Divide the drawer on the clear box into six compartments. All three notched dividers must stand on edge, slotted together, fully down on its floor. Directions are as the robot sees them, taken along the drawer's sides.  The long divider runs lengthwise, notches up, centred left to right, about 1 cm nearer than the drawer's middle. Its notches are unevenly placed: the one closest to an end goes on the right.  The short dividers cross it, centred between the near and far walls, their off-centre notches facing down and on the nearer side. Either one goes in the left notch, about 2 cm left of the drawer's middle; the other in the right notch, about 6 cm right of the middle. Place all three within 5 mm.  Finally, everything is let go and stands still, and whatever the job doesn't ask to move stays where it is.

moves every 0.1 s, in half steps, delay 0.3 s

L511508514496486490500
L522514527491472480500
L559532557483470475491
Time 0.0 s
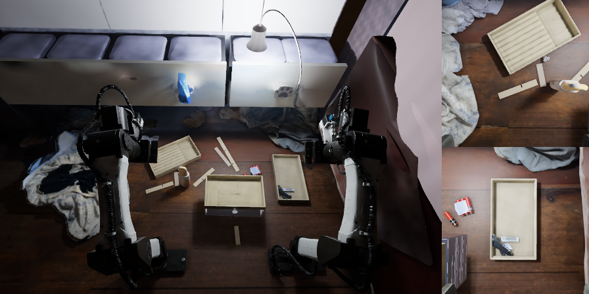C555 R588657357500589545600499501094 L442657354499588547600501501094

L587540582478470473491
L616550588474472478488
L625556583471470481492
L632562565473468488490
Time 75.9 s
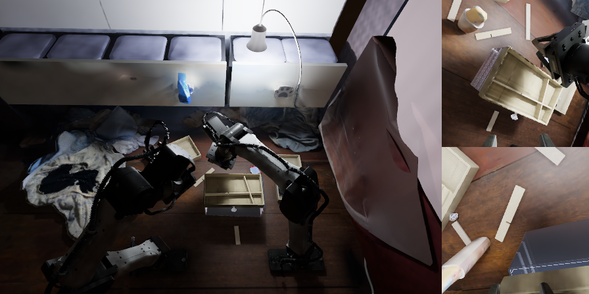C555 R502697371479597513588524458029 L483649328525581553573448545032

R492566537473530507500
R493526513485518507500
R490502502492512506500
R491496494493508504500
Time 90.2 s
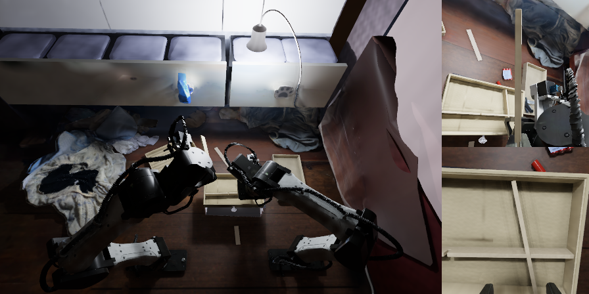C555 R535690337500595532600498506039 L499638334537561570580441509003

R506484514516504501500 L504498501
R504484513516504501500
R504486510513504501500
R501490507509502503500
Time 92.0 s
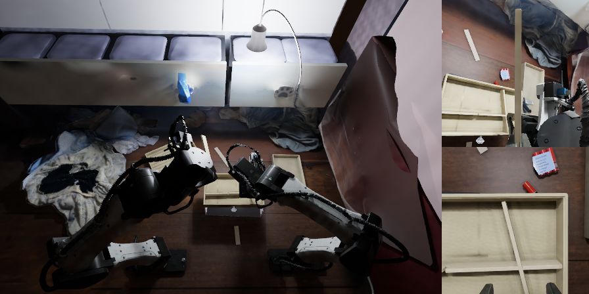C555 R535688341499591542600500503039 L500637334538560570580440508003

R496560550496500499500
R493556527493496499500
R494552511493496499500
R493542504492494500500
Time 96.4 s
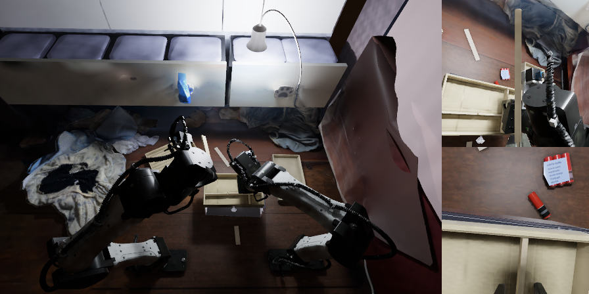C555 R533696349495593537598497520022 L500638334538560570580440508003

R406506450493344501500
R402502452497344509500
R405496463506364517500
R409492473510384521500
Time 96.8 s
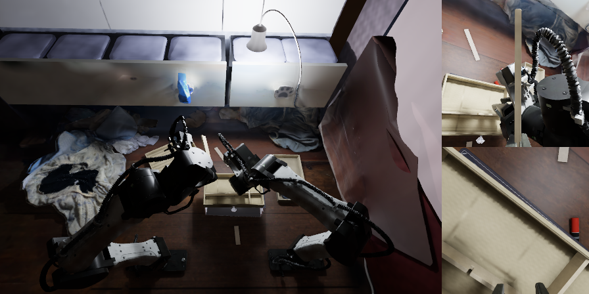C555 R521693345476595522565499576023 L500638334538560570580440508003

R430510480507416518500
R442524488506442517500
R460536489500464511500
R474548486496476507500
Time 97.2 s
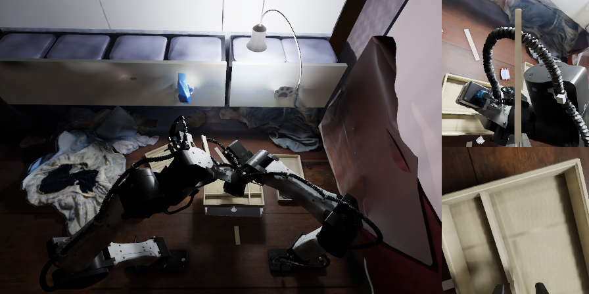C555 R511694341463593506515499599023 L500638334538560570580440508003

R486550483490484502500
R488544483490490502500
R486530486493492501500
R484524487493492501500
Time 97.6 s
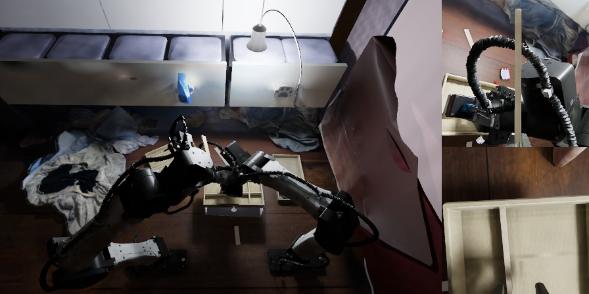C555 R509697340460591503502497600023 L500638334538560570580440508003

R483518489493492501500
R484518490493494501500
R486518489493494501500
R486518489493494501500
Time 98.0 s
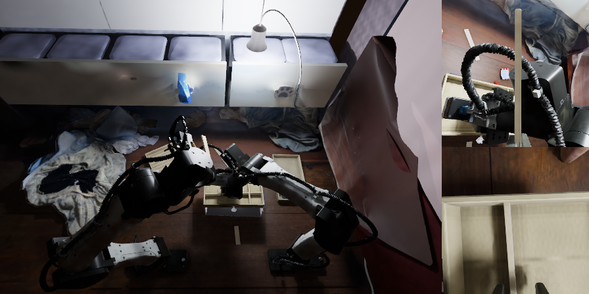C555 R509699340460592503502498600023 L500638334538560570580440508003

R487516490493494501500
R493510490494496500500
R494506492
R497502494
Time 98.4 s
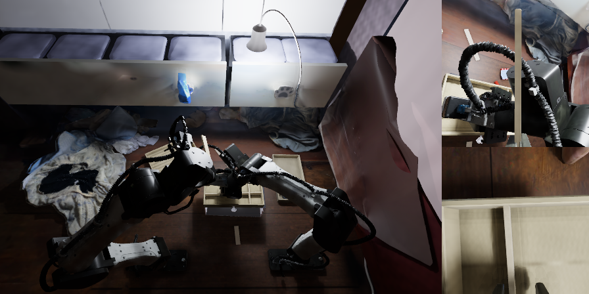C555 R508701340459591501501499600023 L500638334538560570580440508003

hold
hold
hold
hold
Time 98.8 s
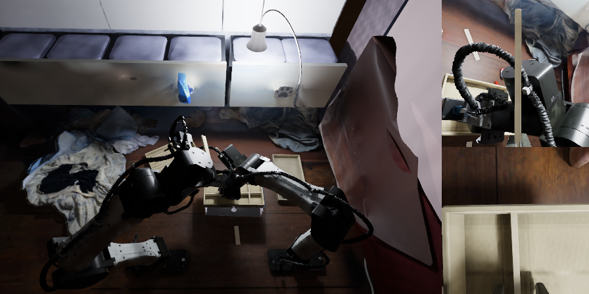C555 R507701339459591499499501600023 L500638334538560570580440508003

R501500504500498500500
R502500510
R502500510
R501496507
R501492507
R500490508
R500490508501500501491
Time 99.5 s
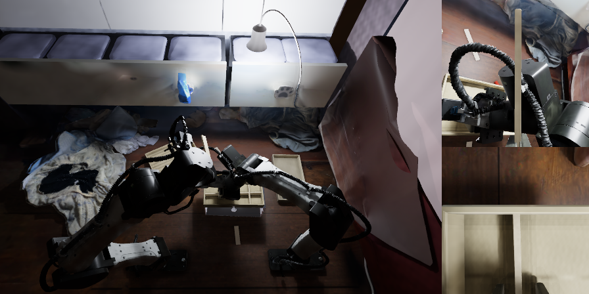C555 R507703339460592497497502600023 L500638334538560570580440508003

R500490508501500501491
R500490508501500501486
R501490507501500501488
R501492507501502501491
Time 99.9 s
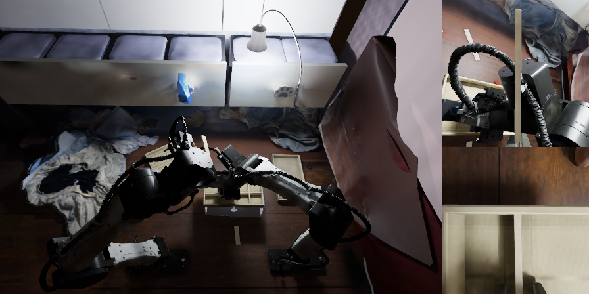C555 R506702339460592497497501600015 L500638334538560570580440508003

R501494504
R500494503
R500496500
R500496500
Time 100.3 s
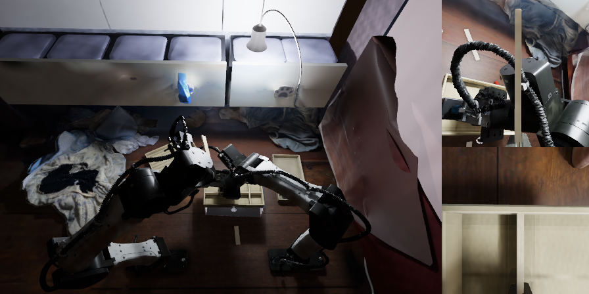C555 R507702340459591498497501600003 L500638334538560570580440508003

R501500499
R501500499499500499514
R501500499499500499512
R501500499500500500509
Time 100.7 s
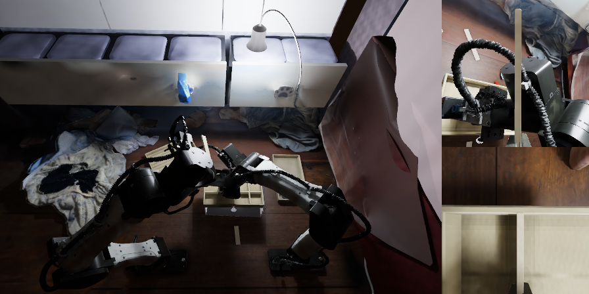C555 R506701340459591498497500600003 L500638334538560570580440509003

hold
hold
hold
R501502499
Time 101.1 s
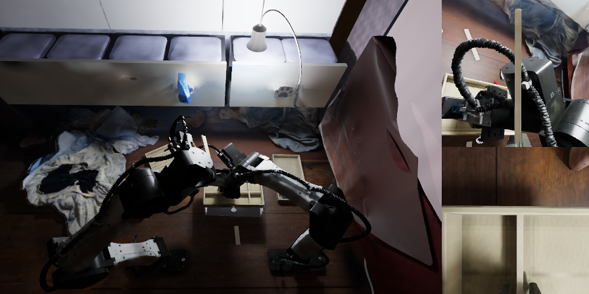C555 R506701340459591498497500600014 L500638334538560570580440509003

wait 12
R507498493496500496500
R513494487493500493500
R510478490494500494506
R503460497499500499506
R494446506500502503506
R492444509501506504500
R506456508493518501500
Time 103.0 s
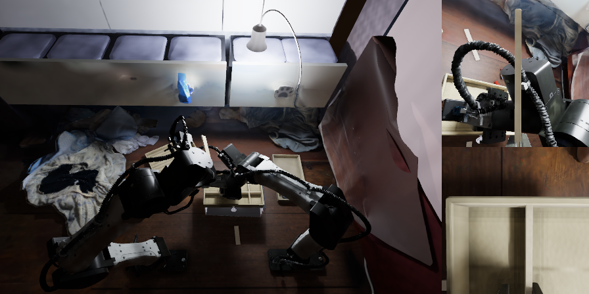C555 R508701338462592495497504600019 L500638334538560570580440509003

R523470508484532496500
R550464526474558495500
R568452542469578495500
R588438558467596496500 L507518501497502509498
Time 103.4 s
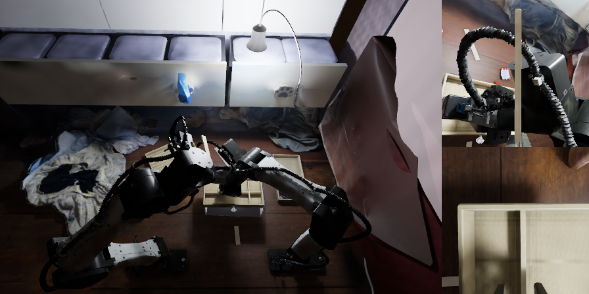C555 R509696340461592496502505600021 L500638334538560570580440509003

R603428564467606499500 L514536503493506516498
R604426560472602503500 L533580504483510534498
R601424554477594506500 L547612504478516548498
R575434535486570506500 L555648498471520561498
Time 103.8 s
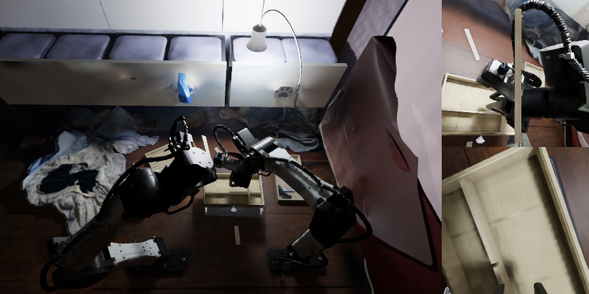C555 R522691350463593499545519587021 L500639335537562570581441509003

R554444522493550504500 L549664492468522570498
R526460505497526503500 L534660483468522567498
R510468498500514503500 L520644477472522563498
R503472497503508503500 L505610477477518550498
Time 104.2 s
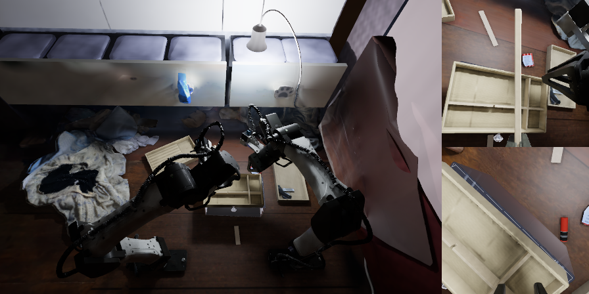C555 R537684359463593506576526559021 L510661336521580557594468510003

R500472500504506504500 L498582479482516541498
R500472500506504503500 L491542483489510526498
R500472500506504503500 L487518487495508517498
R500474500506502503500 L486508489496506513498
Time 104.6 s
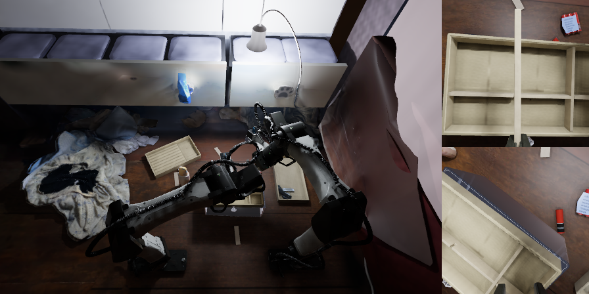C555 R538683359464593505579528555021 L515681334504589545600493505003

R500482500 L484506490497506511498
R500494500 L484508490497506511498
L484508490497506511498
L486506492496506510498
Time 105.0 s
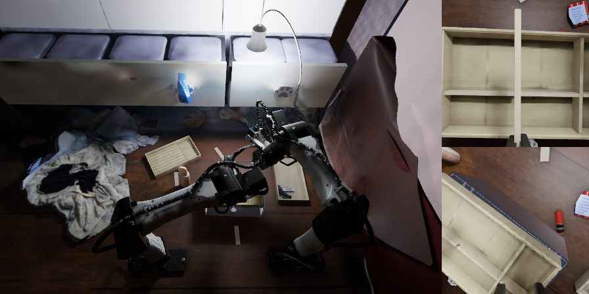C555 R538680359462592508579527555021 L515682334502590544600495504003

L489502494499504507498
L493500496
L496500499
hold
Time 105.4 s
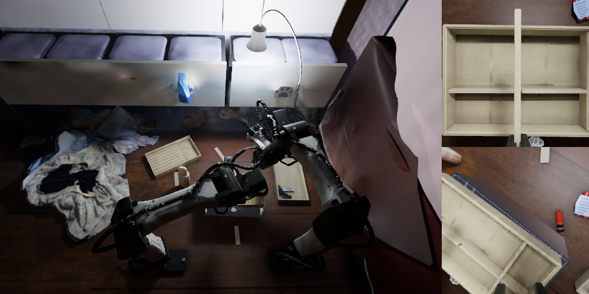C555 R539679359462592508579527555021 L514683333500591543600500502003

hold
hold
hold
hold
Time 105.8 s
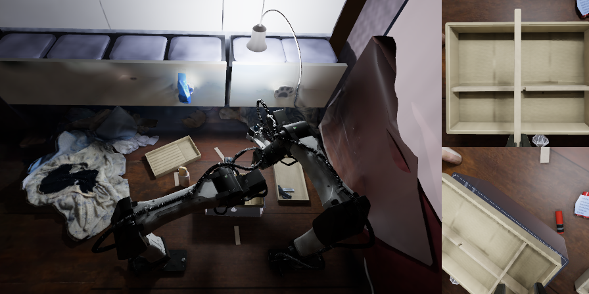C555 R539679359462592508579527555021 L513684332499591542600501501003

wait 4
L508508494490502496498
L518522487479506493498
L520538491473504493498
L520552503470500496498
L516558513476498499498
L514556517482498499498
L514542517490498496498
L514530520497498494498
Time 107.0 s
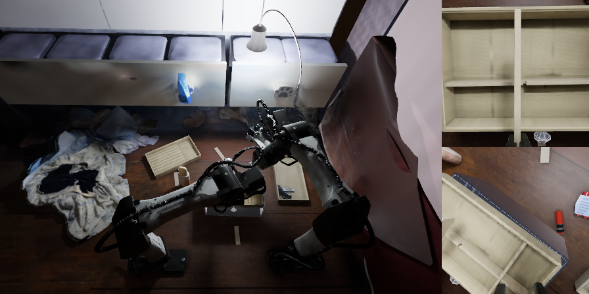C555 R539679359462592508579527555021 L513689332498595532600502501003

L516524515501500496498
L514522511504500496498
L514516508
L513510507504502496498
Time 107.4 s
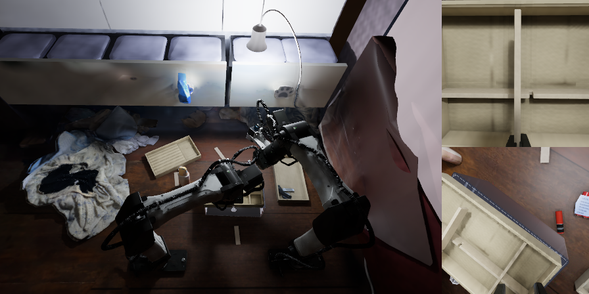C555 R539679359462592508579527555021 L513693334497595530600503502003

L514504511504502496498
L513502513504502496498
L513500515
L512500517
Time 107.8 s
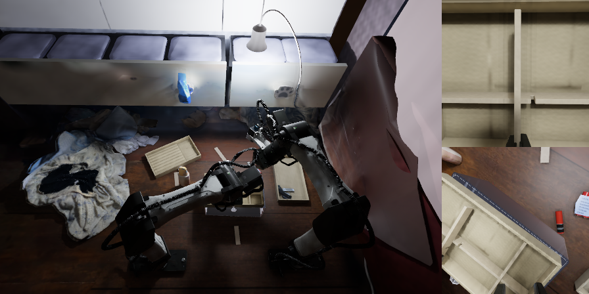C555 R539679359462592508579527555021 L513696334497595530600503501003

L512500517
L510502518503498497498
L510502518
L510502518
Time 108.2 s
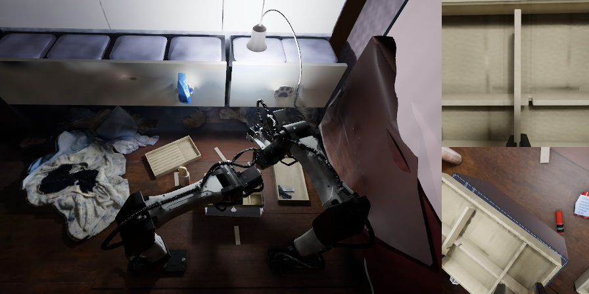C555 R539679359462592508579527555021 L513696334497595530600503500003

L512500517
L510502515
L511500514
L510498510
L509496506
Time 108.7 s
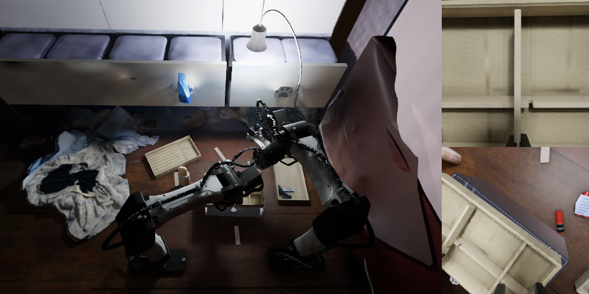C555 R539679359462592508579528555021 L513696335497595530600503501003

L507494504
L506494503
L504496501
hold
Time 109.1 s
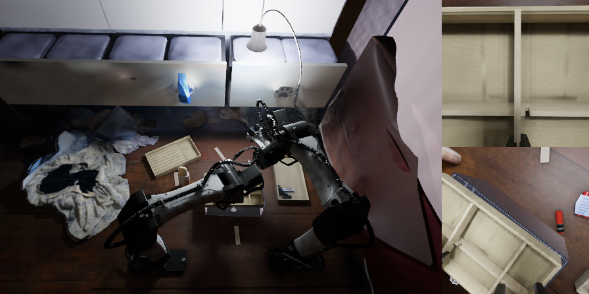C555 R539679359462592508579528555021 L514696336497595531600502501003

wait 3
L503502500500500497498
L503504503
L503506506
L501508507504498499498
L501512507507498499498
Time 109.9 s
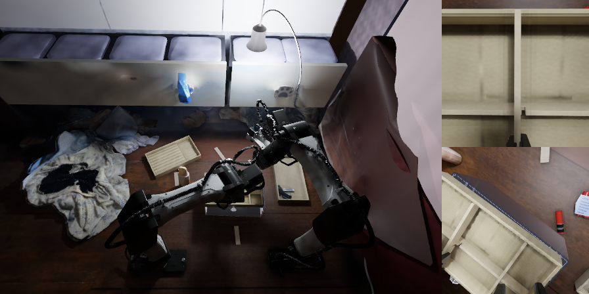C555 R539680359462592508579528555021 L515696336498595532600501501003

L499516501508500500498
L493520496509500503498
L489520489507500504498
L490514487507500504498
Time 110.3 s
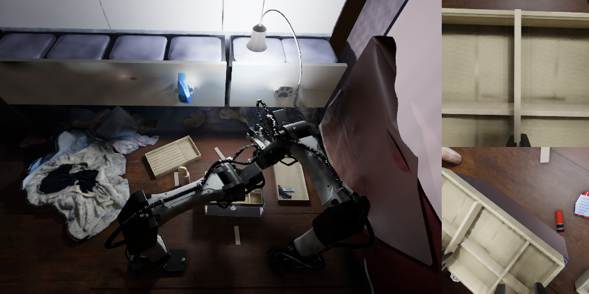C555 R539680359462592508579528555021 L516696338500594534600499502003

L490506487506500503498
L491502489
L490502490
L491502489
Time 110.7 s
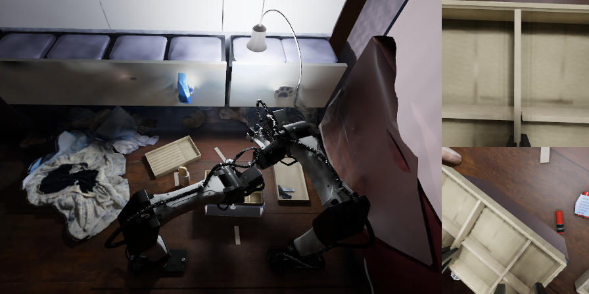C555 R539680359462592508579528555021 L515698338498593536600501501003

L490502487
L491500489
L493496493
L496496496
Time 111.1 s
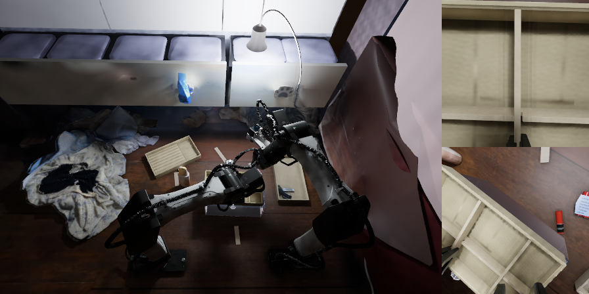C555 R539680359462592508579528555021 L515699338498593537600502501003

hold
hold
hold
L501500499499510501498
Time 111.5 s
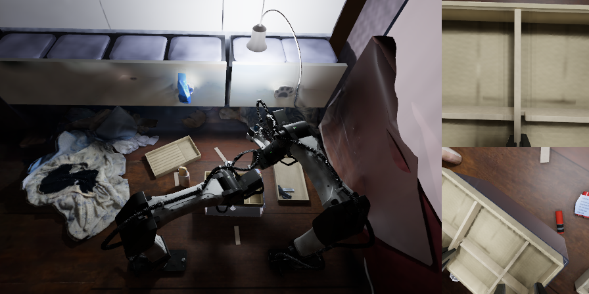C555 R539680359462592508579528555021 L514698337498593538600501502003

L506500500500518500498
L503500500500520500498
L500500500499522499498
L500500500499518499498
L500500500496514499498
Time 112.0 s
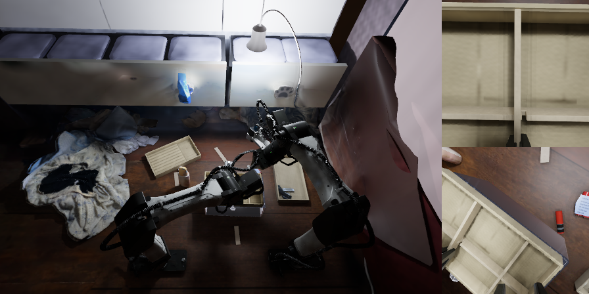C555 R539680359462592508579528555021 L514698337499593538600502498003

L504500501496510499514
L504502501496508499506
L504502501496506499500
L504502501496506496500
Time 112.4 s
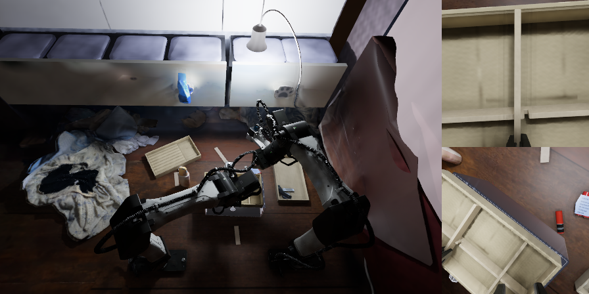C555 R539680359462592508579528555021 L513698336501592539600502493005

L504502501496504496500
L504502501496504496500
L506502503
L506502503500500497500
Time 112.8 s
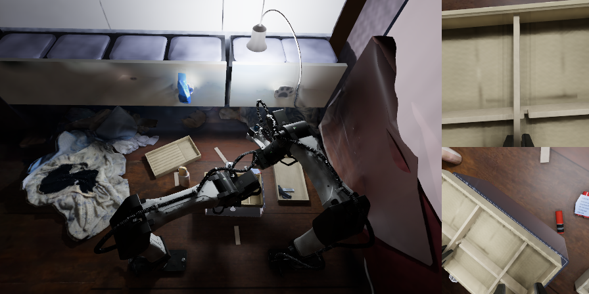C555 R539680359462592508579528555021 L513698336501592538600503491007

L504500504501496499500
L506500503504492499500
L507500504506488500500
L510500504506486500500
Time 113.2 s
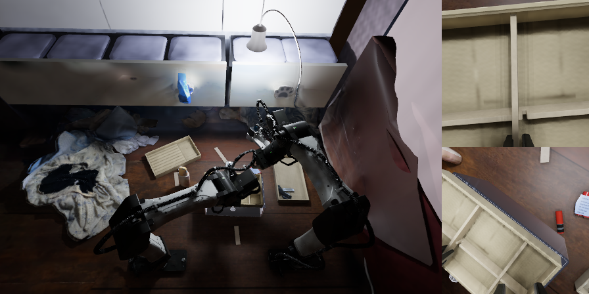C555 R539680359462592508579528555021 L513698336503593537600501490007

L511502506508486500500
L516502504509488503500
L517502505509488503500
L516504507507490504500
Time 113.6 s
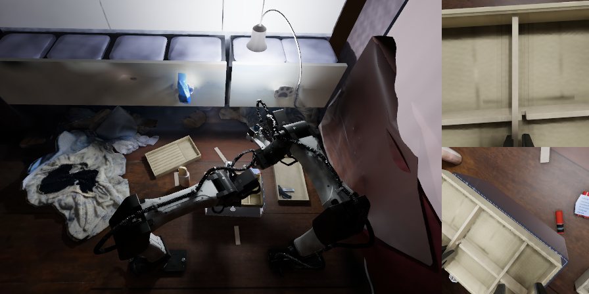C555 R539680359462592508579528555021 L514698336503593538600500494007

L514500508509492503500
L513496510509492503500
L513496510509494503500
L511496511507494501500
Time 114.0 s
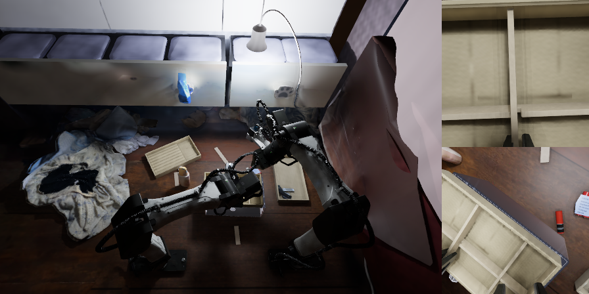C555 R539680359462592508579528555021 L515699335501592539600500496007

L511496511507494501500
L511496511507494501500
L509496508506496503500
L506496506
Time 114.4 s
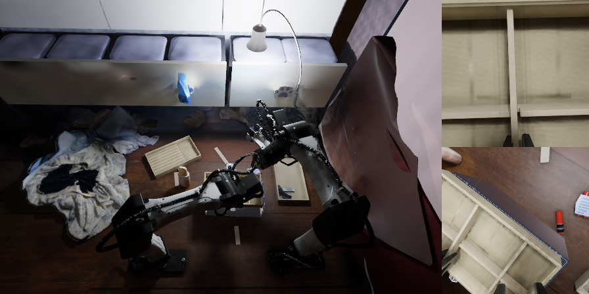C555 R539680359462592508579528555021 L515699336501592540600500497007

L500498503
hold
hold
hold
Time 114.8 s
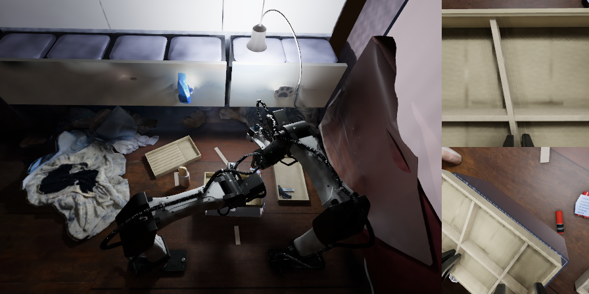C555 R539680359462592508579528555021 L517698337500591542600501499007

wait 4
R518498487489508500500 L499498496499504501500
R535498473477518500500 L499492496497506503500
R563488475476530502500 L503484511499508501517
R582478482477540503500 L509476525499512499517
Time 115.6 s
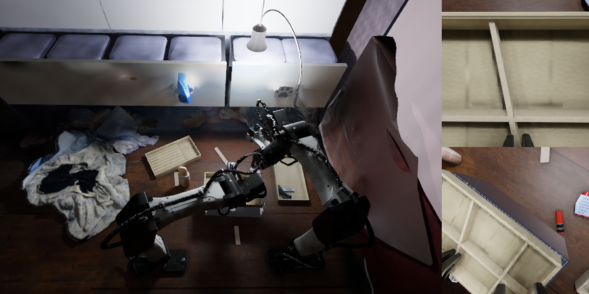C555 R539680359462592508579528554021 L516698337500591542600501499007

R575472489487536504500 L506482551499508499521
R558468492493530504500 L499490572499504499513
R525466491501516504500 L495506574499500499513
R507466490504506504500 L498516565499500496507
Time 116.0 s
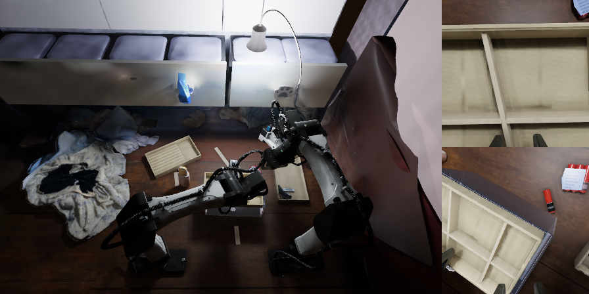C555 R552680357463593503588533534021 L518695340502590544600500497028

R497468492507502504500 L505524541499502496500
R496468493509502503500 L507530524497504494500
R497468494509502503500 L506528508496506496500
R497468494509502503500 L501530501494504497500
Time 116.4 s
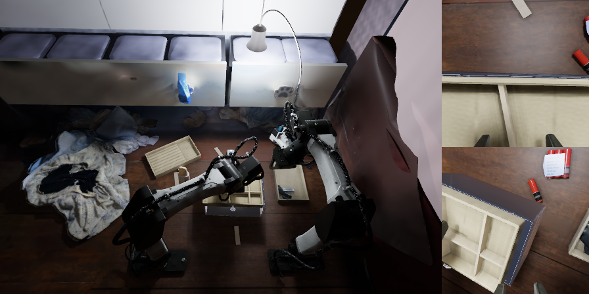C555 R555680357463593502590535527021 L515697350497590544600503501041

R499472496507500501500 L497528500493504499500
R497482497 L499524499494504500500
R499496499 L497520500494504500491
L497520500496504499491
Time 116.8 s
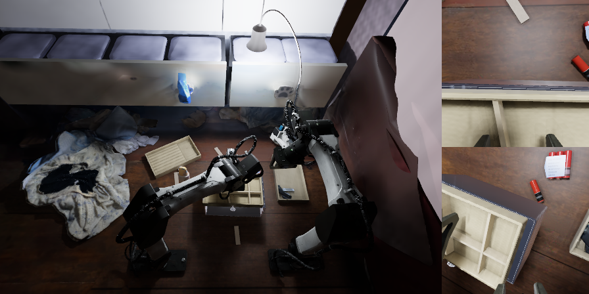C555 R555677356462592506590535528021 L516699351499590544600502500041

L497520500496504499482
L496518499496502499482
L499512499496502499483
L503506500497502497487
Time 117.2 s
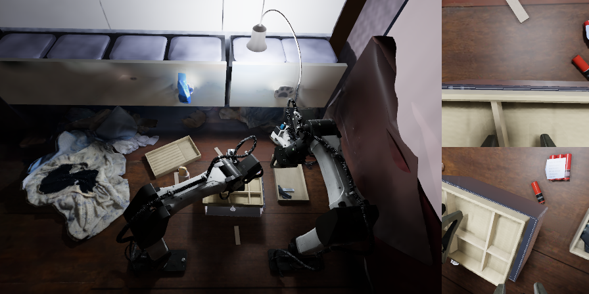C555 R555676356462592506590535528021 L516700351499590544600502499027

L503502500499502499489
L500502500499500499494
hold
hold
